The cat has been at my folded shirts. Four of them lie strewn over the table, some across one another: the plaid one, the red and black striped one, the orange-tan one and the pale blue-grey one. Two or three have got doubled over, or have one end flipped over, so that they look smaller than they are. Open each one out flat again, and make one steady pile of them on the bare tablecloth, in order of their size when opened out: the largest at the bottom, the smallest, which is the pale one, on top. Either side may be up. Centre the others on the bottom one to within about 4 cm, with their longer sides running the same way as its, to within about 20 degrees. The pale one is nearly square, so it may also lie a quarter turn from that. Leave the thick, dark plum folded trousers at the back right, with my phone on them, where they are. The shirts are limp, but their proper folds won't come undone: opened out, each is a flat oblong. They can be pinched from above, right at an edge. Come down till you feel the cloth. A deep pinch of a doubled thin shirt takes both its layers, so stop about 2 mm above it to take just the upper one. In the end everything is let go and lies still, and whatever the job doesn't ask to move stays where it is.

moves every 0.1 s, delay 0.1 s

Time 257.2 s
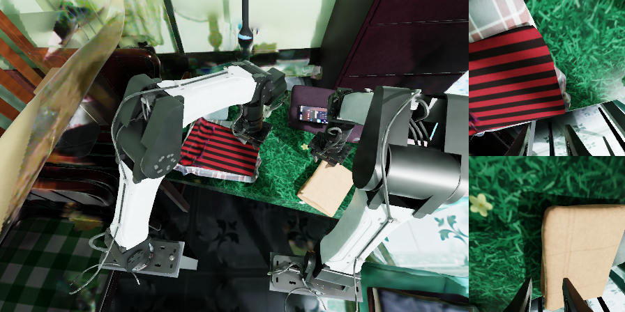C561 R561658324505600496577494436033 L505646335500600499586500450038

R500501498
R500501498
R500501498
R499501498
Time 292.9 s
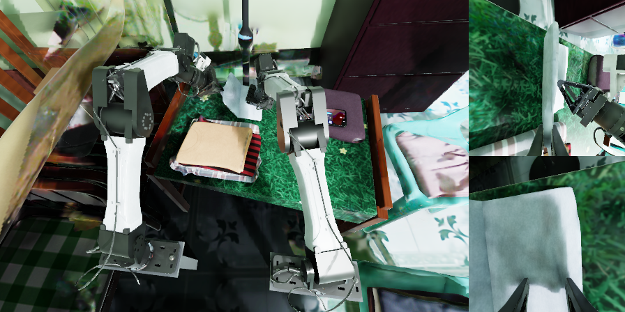C561 R511671401481587545593531479039 L480647397560575529579438497009

R518483512504499513500 L501503494497501499492
R522483513505499515495 L503503492496501499492
R522484513506499515494 L503503492496501499492
R514486512506498512500 L503503493497501499492
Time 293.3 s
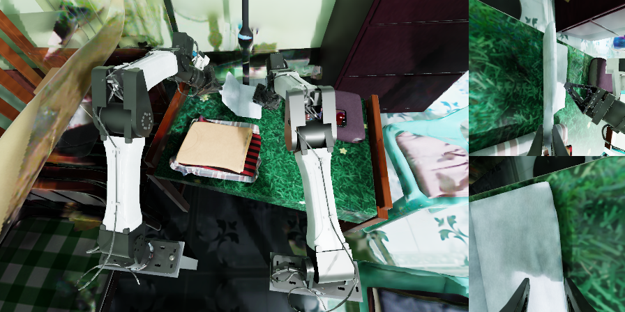C561 R517671401471586543588541478036 L479647398559575530579438497009

R506485513507497509500 L503502493497501499492
R501484514508497505500 L503502494
R501486515508498502500 L503502494
R503487515508499501500 L502502495
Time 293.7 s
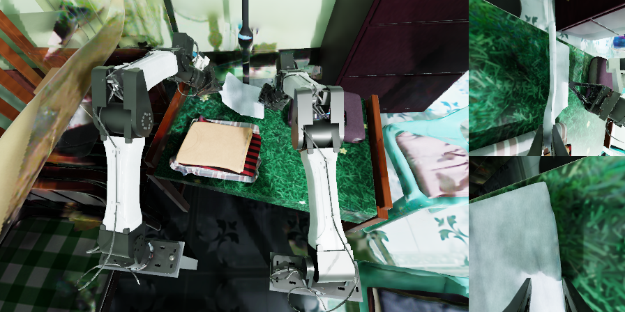C561 R518670400463583541584549478034 L479647397560575529579438498009

R504487515508499500500 L502502495
R505487515508499500500 L502502496
R505487516508499500500 L502502496
R505487515508500499500 L502502496
